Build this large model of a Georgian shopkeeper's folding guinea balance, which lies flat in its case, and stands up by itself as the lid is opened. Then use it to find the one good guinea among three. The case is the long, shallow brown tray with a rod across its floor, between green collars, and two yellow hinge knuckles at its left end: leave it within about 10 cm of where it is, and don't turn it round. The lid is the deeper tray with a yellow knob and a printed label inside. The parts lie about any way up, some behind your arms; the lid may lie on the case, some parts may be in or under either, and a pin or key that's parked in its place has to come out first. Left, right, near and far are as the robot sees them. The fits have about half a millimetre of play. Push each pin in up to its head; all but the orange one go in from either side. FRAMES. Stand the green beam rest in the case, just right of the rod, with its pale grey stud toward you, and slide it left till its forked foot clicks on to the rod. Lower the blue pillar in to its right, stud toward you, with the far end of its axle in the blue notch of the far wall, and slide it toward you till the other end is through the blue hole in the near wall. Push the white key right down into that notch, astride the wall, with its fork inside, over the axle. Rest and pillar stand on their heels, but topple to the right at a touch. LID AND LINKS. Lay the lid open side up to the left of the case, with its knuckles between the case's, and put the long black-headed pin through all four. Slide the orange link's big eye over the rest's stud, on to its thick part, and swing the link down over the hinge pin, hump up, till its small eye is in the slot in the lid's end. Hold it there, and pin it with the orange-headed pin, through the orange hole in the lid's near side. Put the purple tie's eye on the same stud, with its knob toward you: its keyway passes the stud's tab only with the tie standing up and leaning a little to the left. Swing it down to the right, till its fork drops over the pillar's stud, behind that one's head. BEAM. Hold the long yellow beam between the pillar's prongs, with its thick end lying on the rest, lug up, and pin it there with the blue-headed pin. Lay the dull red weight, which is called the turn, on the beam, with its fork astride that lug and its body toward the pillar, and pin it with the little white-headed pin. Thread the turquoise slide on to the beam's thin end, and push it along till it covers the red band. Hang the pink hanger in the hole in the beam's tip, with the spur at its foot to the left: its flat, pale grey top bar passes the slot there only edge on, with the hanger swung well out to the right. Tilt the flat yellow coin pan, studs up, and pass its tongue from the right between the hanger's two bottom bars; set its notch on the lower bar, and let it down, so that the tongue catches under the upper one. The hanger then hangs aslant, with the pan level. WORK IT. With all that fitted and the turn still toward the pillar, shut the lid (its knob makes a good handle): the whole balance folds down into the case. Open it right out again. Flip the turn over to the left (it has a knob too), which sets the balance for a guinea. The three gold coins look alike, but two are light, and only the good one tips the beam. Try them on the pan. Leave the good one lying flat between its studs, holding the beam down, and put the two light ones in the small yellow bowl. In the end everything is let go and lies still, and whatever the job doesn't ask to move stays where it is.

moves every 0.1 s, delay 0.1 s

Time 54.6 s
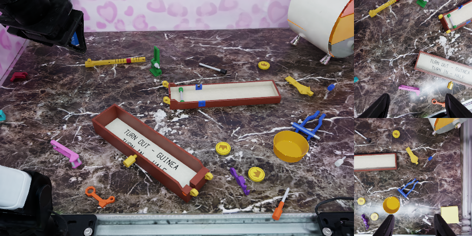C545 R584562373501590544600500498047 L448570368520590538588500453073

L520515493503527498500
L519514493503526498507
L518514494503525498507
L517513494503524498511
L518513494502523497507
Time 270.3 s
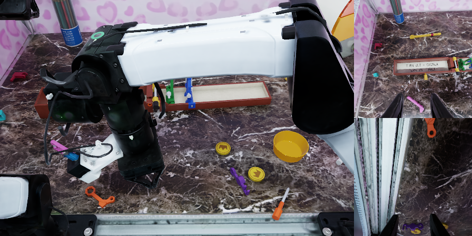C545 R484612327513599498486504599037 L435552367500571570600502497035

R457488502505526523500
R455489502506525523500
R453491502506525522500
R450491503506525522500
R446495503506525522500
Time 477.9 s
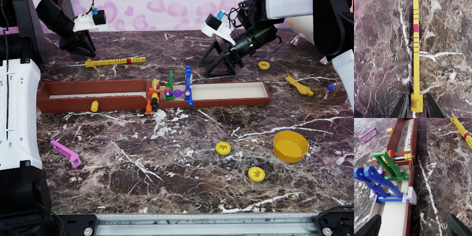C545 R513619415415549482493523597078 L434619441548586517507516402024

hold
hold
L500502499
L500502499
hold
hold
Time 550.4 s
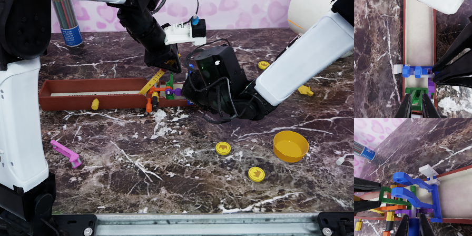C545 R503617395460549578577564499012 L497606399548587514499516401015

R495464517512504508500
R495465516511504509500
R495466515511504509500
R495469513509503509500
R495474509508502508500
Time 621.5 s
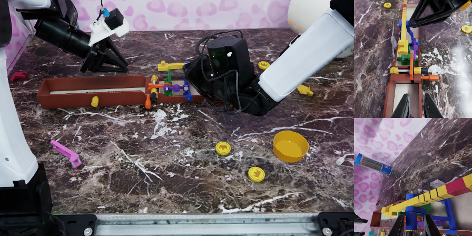C545 R504609402455536582561579499023 L465603396577563505504503400020

R505496490 L479503511486485512505
R506495489 L477505512486483513505
R508493488 L476506511485482513500
R509481488 L476507511485481513500
R510471488 L475506512486481513500
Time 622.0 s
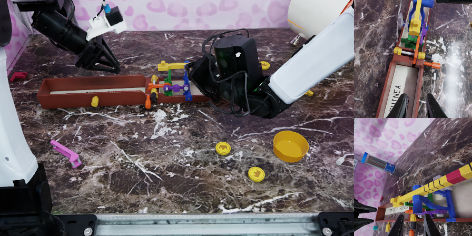C545 R505604397453534582560580502023 L459604399566575506522488403026

R508479493498503499500 L481505510490485510500
R507494496497503498500 L481505510491485510500
R505512500495503496500 L480505510490484511500
R503516501495503495500 L477504513490482512506
R503513502496503497500 L476504514490480513506
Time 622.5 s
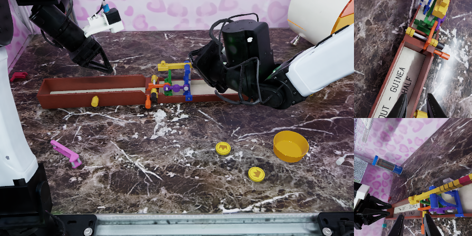C545 R507596395453532582559581502023 L453606401554584506541480411029

R502510502497503497500 L476505512491479513506
R501508502498502498500 L476505512491479513500
R500506502 L476505513492478513500
R499503502 L476505514492477514500
R498500502 L475505514493476514500
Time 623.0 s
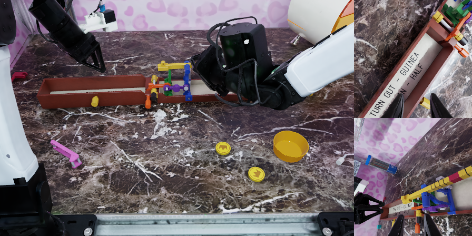C545 R508599395455536582561579499023 L447607404539592507564478426034

R498498501 L474505514494476514500
R499498501 L474505514495476515500
L474505514495476515500
L474504515496475515500
L474504515497475515500
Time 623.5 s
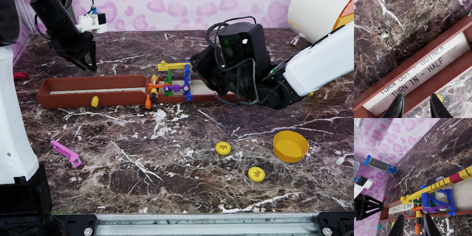C545 R507599395456536582561579499023 L439610407521597507584485448034

L474503514499475515500
L474503515500475515500
L474503515501474515500
L474503518502474515500
L474503518503474515500
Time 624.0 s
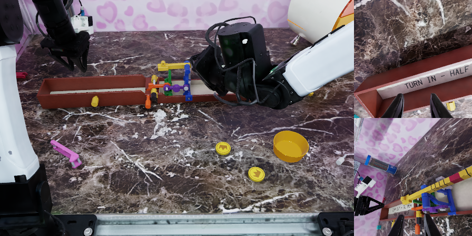C545 R507599395456536582561579499023 L431612409503600506597498476034

L475502519504475515500
L475501518505475516500
L475501519506475516500
L474501519508475516500
L474501520509475516500
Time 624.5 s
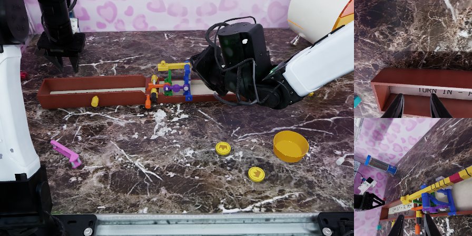C545 R507599395456536582561579499023 L424614412486599505599514504034

L473500520510475517500
L473499521510475517500
L473499521511476517500
L473499521512476518500
L473499519513476518500
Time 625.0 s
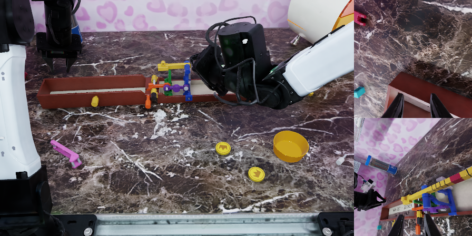C545 R507598395455535582561579499023 L416616415469595504590528532034

L472498520514476518500
L471498520515476518500
L470497520516476518500
L470497519516477519500
L470497519517477519500
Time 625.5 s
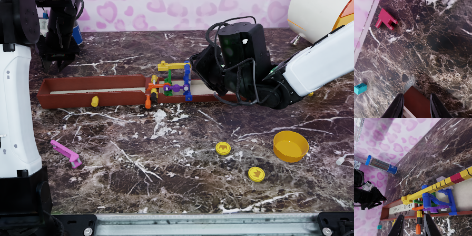C545 R507598395455535582561579499023 L409619418452588503573537558034

L471496519517478519500
L471496518518478519500
L471495518519479520500
L470495517519479520500
L469494517520480520500
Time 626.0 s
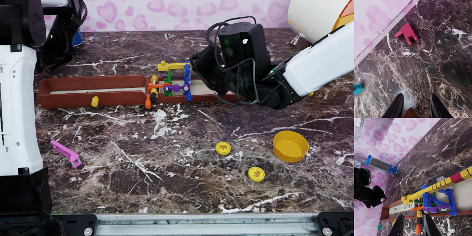C545 R507598395455535582561579499023 L402621422437578503550538578034

L469494517520480520500
L474492513516485517500
L474492512516486516500
L476492511515487515500
L476493511515487515500
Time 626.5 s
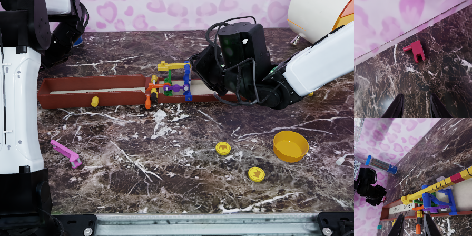C545 R507598395455535582561579499023 L397622425427568503531530590034

L480494510512490513500
L481494508511491512500
L482492508511492512500
L480493509511491513500
L480494509512491513500
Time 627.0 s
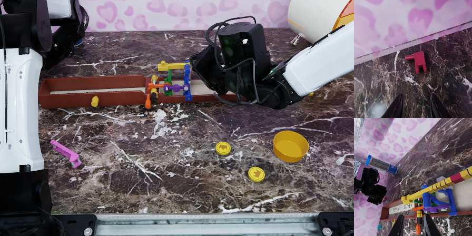C545 R507598395455535582561579499023 L393622427421562502520523595034

L481494508510492512500
L485493506508494510500
L487492506506496508500
L489492506505497507500
L490492505504497507500
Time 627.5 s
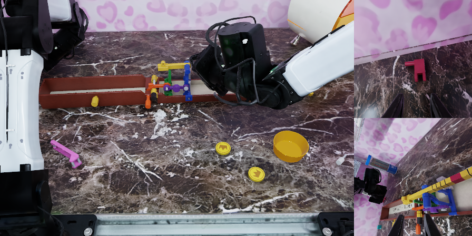C545 R507598395455535582561579499023 L391623428418558502515519597034

L490492505504497507500
L490493505503498506500
L491495503502498505500
L494497501501499504500
L497498501
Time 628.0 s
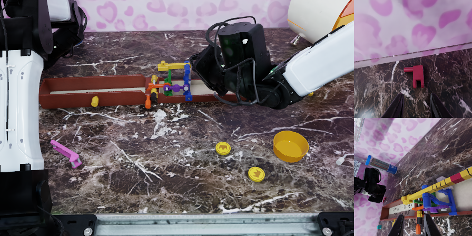C545 R507598395455535582561579499023 L388621429416554501512516598034

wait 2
L502501500
L502502500
L502502499
L502502499
L501502499
L501502499
L501502499
L501502499
L497510499500500499500
L494516499
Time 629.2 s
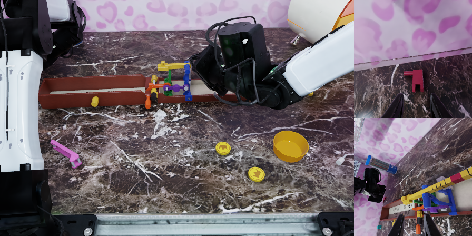C545 R507598395455535582561579499023 L388621429415552502511515598034

L493517500
L490516501
L488514501502499499500
L488512501
L491509501
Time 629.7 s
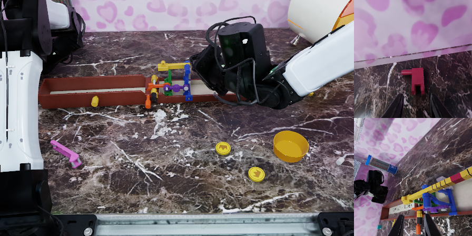C545 R507598395455535582561579499023 L386626429415552502511515598034

L492508501
L492508501
L490508500
L489508500
L490508499
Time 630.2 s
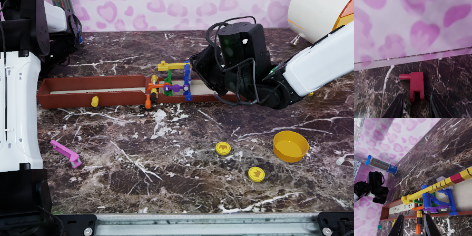C545 R507598395455535582561579499023 L383628429414552502511514598034

L493507500
L496506500
L498506501
L498506500
L498506500
